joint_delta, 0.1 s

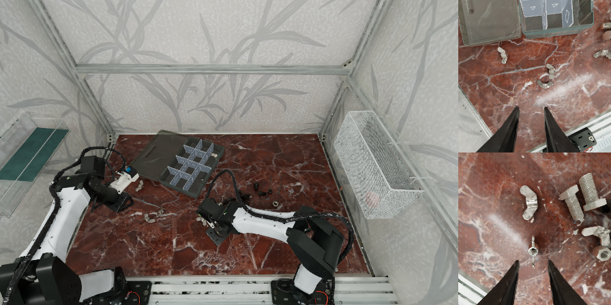R joints 58 96 59 -38 4 13, 189 -22 43, 19 19 -96, 71 -71 0, 41. L joints 9 72 62 -62 14 38, 266 307 151, 31 -19 -93, -50 -86 0, 34. Camera -118 -62 888, 64 0 -77, 0 -100 0

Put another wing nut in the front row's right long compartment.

R497517489533501498501 L500500500500500500499
